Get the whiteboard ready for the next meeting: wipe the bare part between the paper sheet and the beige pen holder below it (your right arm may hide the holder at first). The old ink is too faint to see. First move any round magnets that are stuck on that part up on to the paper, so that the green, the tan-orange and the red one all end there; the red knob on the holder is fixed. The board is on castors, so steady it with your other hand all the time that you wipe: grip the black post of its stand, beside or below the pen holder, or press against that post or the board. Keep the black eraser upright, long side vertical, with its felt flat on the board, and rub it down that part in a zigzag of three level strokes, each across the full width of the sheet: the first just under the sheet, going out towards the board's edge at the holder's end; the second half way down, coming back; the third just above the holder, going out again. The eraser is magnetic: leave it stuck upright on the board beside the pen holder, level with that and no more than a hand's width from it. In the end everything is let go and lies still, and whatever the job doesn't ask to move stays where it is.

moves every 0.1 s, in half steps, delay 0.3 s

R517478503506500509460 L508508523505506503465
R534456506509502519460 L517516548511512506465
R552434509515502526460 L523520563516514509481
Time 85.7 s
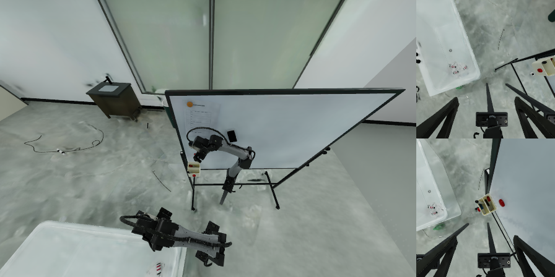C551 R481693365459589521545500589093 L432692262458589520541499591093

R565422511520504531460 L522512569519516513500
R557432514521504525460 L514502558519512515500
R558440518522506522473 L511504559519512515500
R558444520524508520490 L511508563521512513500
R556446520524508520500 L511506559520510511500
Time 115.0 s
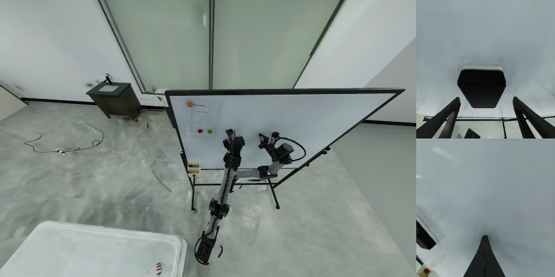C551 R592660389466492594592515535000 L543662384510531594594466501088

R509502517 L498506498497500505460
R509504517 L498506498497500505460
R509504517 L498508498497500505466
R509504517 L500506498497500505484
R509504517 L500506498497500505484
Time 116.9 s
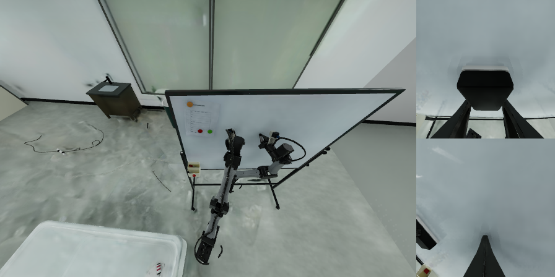C551 R592660389466492594592515535000 L543663385509533594595468502052

R509502517 L498510476499500504490
R509502517 L494514454499500506490
R509504517 L477530451499500514490
R509504517 L457504455507500519490
R509504517 L446476469520500523490
R509504517 L440474482523500526490
R509504517 L433486492521498529490
R509502517 L436496495519498529490
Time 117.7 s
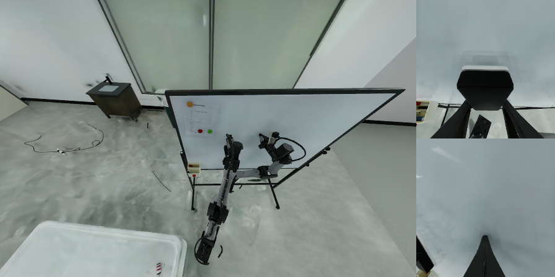C551 R592660389466492594592515535000 L541678380507544590597478503052

R509504517 L457486496518498521490
R509504517 L463476498520500519490
R509502517 L466466502521500517490
R509504517 L464468500519498515490
R509504517 L467468500518498511490
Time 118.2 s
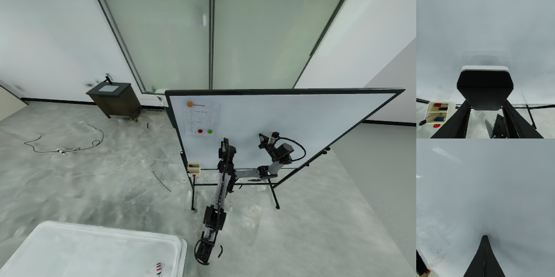C551 R592660389466492594592515535000 L530686379501543590600495502052

R509504517 L478460504518498507490
R509502517 L487458506517498503490
R509504517 L492454510516498501490
R509504517 L492456514514498500490
R509504517 L491458520514498498490
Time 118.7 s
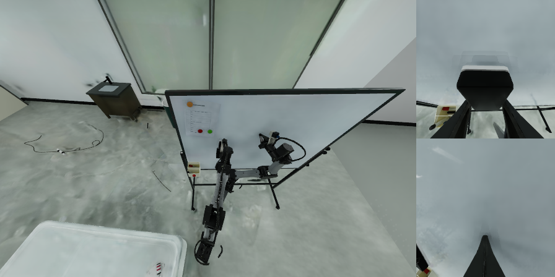C551 R592660389466492594592515535000 L526688380498542591600504501052

R509504517 L494466523512498498490
R509502517 L495478517510498498490
R509502517 L498480511508500499490
R509504517 L499478504508500499490
R509504517 L498474502510500498490
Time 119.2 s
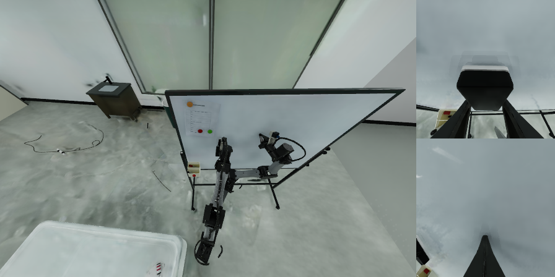C551 R592660389466492594592515535000 L525685383497538592600504501052

R509502517 L498474502510500498490
R509504517 L498474502510500498490
R509504517 L498474502510500498490
R509504517 L498474502509500496490
R509504517 L498476502509500496490
R509502517 L500478500508500497490
R509504517 L500480500506500497490
R509504517 L502482498
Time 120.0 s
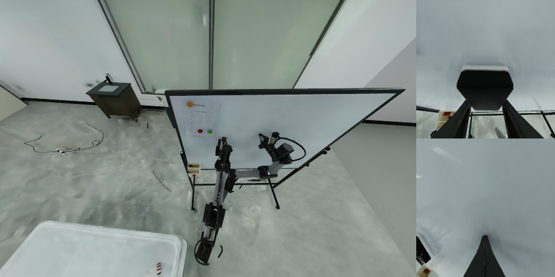C551 R592660389466492594592515535000 L525685384497538592600505501052

R509504517 L502482498
R509504517 L500482498
R509504517 L500484498
R509504517 L502482498
R509502517 L502482498
R509504517 L502484498
R509504517 L500482498
R509502517 L502482498
R509504517 L502484498
R509504517 L471462495512492498508
R509504517 L440440492518486499500
R509504517 L419446492516488499500
R509504517 L413456489512492500500
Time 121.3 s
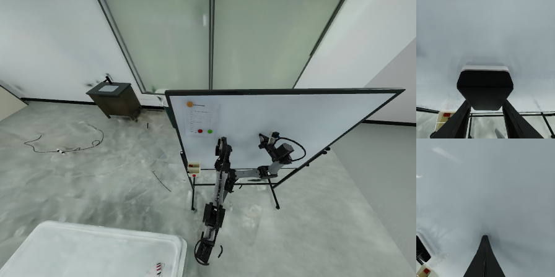C551 R592660389466492594592515535000 L524685384497537593600505502052

R509504517 L402460487510492500500
R509502517 L392462487510490500500
R509504517 L394466486511490502500
R509504517 L396472486509492503500
R509504517 L397482492507494503500
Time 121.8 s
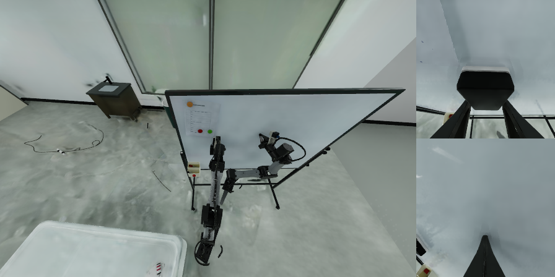C551 R592660389466492594592515535000 L515683385496536593600504503052

R509502517 L398490500502494502500
R509504517 L398492498503494504500
R509504517 L398490498505494503500
R509504517 L408488498
R509504517 L418488498
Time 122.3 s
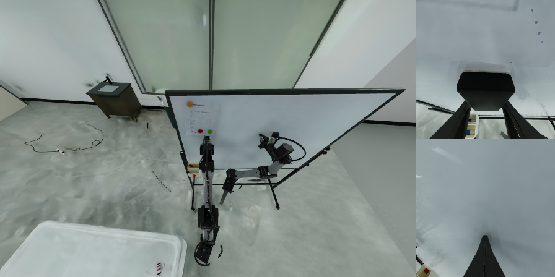C551 R592660389466492594592515535000 L494682385494535593600504505052

R509502517 L424486497
R509502517 L420486498
R509504517 L416490499502500502500
R509504517 L418494498
R509502517 L442516492498506500500
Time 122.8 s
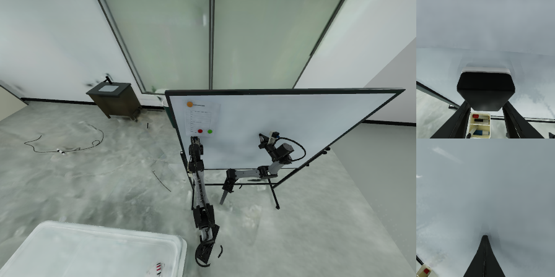C551 R592660389466492594592515535000 L475682384492535593600504507052

R509502517 L461538489495510497500
R509504517 L486562490495508497500
R509504517 L511580496495510497500
R509504517 L519586503495508497500
R509504517 L515570505
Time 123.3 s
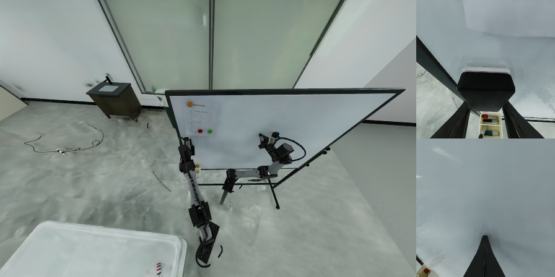C551 R592660389466492594592515535000 L461685383493535593600503507052

R509504517 L510556510504504501500
R509504517 L510562512506504501500
R509504517 L514564510506504501500
R509504517 L540534507514508501500
R509504517 L566498506523514502500
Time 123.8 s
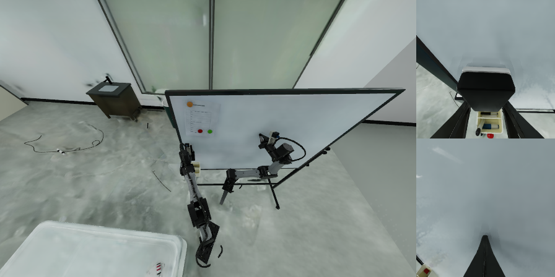C551 R592660389466492594592515535000 L461704383495542591600501505052

R509502517 L587470509525514504500
R509502517 L594450505525510502500
R509504517 L595442499520506500500
R509504517 L597440495518502501500
R509502517 L601446494516502499500
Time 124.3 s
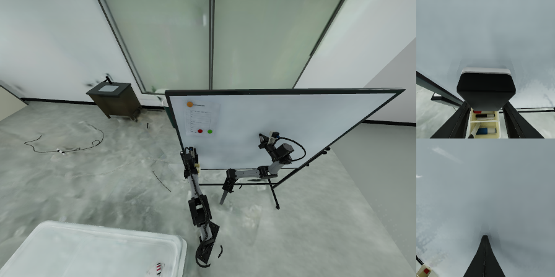C551 R592660389466492594592515535000 L469714384500540592600501500052

R509504517 L603454494514502498500
R509504517 L602458492513502496500
R509504517 L602462492513502496500
R509502517 L603472498509504494500
R509504517 L600482502505502495500
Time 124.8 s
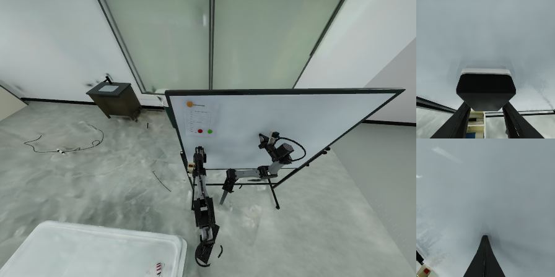C551 R592660389466492594592515535000 L485712385499537593600504500052

R509504517 L602482502505504495500
R509502517 L608482501505504495500
R509502517 L604482500505504493500
R509504517 L591482500505498493500
R509504517 L577510496499494496500
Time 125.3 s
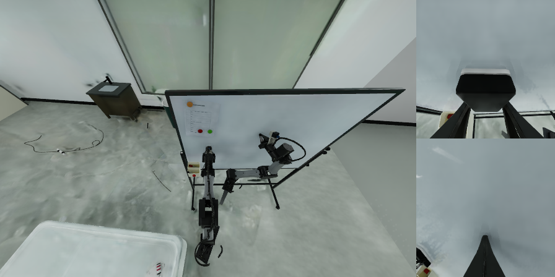C551 R592660389466492594592515535000 L503711385500536593600504498052

R509504517 L568534492493492497500
R509502517 L545540492492492499500
R509504517 L515558493492488499500
R509504517 L489572494492484501500
R509504517 L484564493494486501500
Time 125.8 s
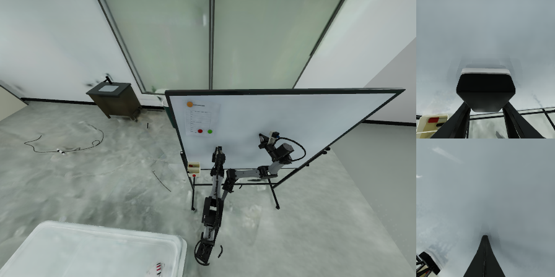C551 R592660389466492594592515535000 L522712385503536593600503495052

R509504517 L488574492494490501500
R509502517 L493570493500492500500
R509502517 L497574494504494497500
R509504517 L497580496504494497500
R509504517 L487576498506494497500
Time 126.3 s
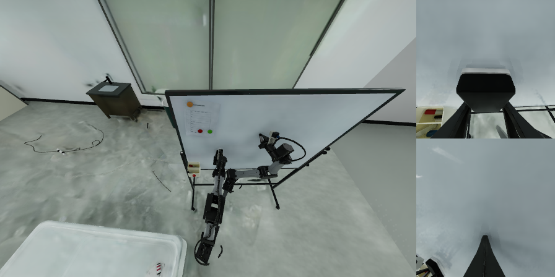C551 R592660389466492594592515535000 L522724384498541591600505500052

R509504517 L476566502508492499500
R509504517 L450516507518488497500
R509504517 L429468511528486497500
R509504517 L410450508528488497500
R509504517 L409452504522492498500
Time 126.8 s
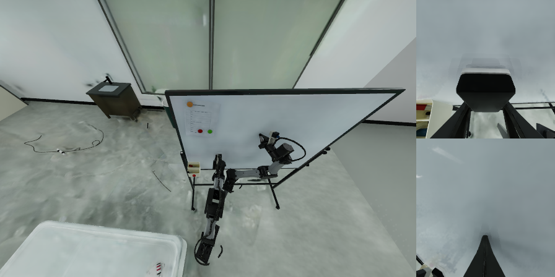C551 R592660389466492594592515535000 L521741383497543590600506501052

R509502517 L418464496514500500500
R509504517 L424470493510502500500
R509504517 L414478497506500501500
R509504517 L407488502504498501500
R509504517 L403486501504496501500
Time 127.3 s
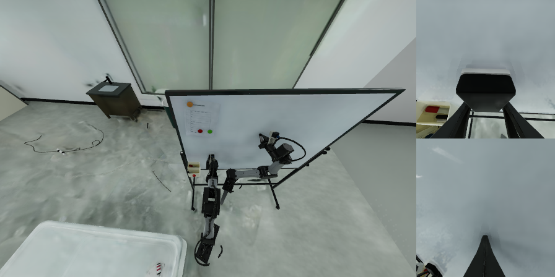C551 R592660389466492594592515535000 L505740385492535593600504506052

R509504517 L396484500505494503500
R509504517 L400484499505494503500
R509504517 L411484500
R509504517 L417488501
R509504517 L415492501
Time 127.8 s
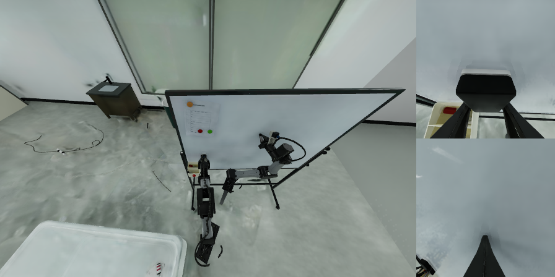C551 R592660389466492594592515535000 L487740385492535593600504507052

R509504517 L413494499
R509502517 L413494499
R509504517 L431494500
R509504517 L443496500
R509504517 L453496500
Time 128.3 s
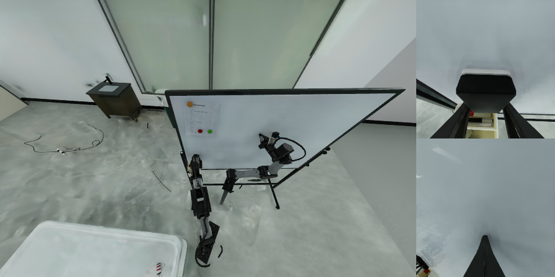C551 R592660389466492594592515535000 L473739385493534594600504506052

R509504517 L453496500501498504500
R509504517 L447496499501494504500
R509504517 L451496499501492504500
R509502517 L467496500502494502500
R509502517 L486496502
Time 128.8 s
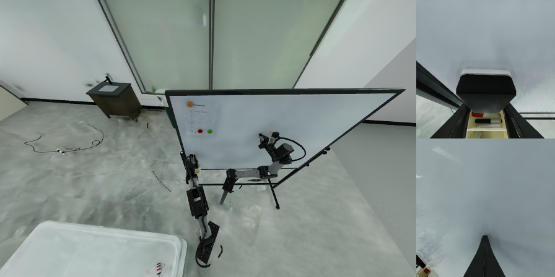C551 R592660389466492594592515535000 L464738385496534594600503503052

R509504517 L497498505502498502500
R509504517 L503498506502502500500
R509504517 L509498506
R509502517 L509496506
R509504517 L507498507
R509504517 L505498505
R509504517 L503498506
R509504517 L503498506
R509502517 L503496506
R509504517 L503498506
R509504517 L503498506
R509504517 L503498506
R509504517 L503498506
R509504517 L501498506
R509504517 L501496504
R509504517 L501498504
R509502517 L501498504
R509502517 L515496483500502500490
R509504517 L531496460498502498490
R509504517 L557496453
R509502517 L577492454
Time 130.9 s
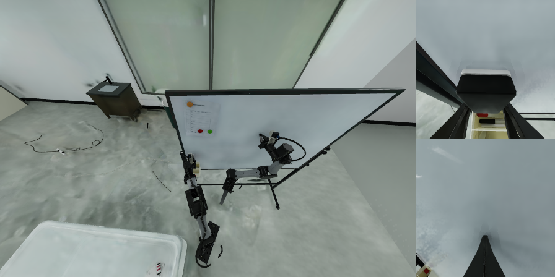C551 R592660389466492594592515535000 L461738385495534594600504504052

R509504517 L587470474
R509504517 L589462488508500501490
R509504517 L584466493510498500490
R509504517 L578472492510494500490
R509502517 L572490491508494499490
